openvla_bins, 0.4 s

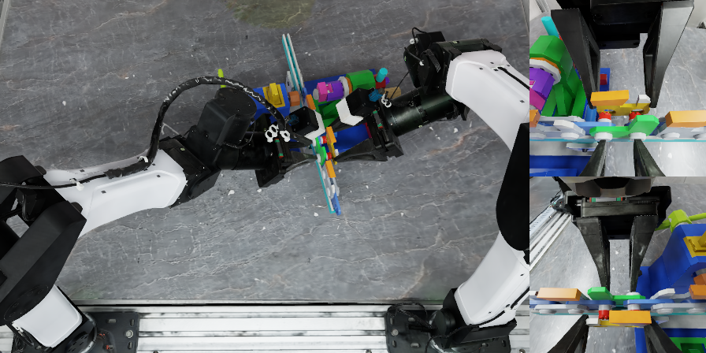R 121 -55 751, -84 36 40, -22 -91 36, 51. L 69 -42 761, 84 -3 54, 23 92 -31, 26. Camera 815, 1 -32 -95

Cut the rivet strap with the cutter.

128 128 128 128 128 128 123 128 127 128 129 129 128 69
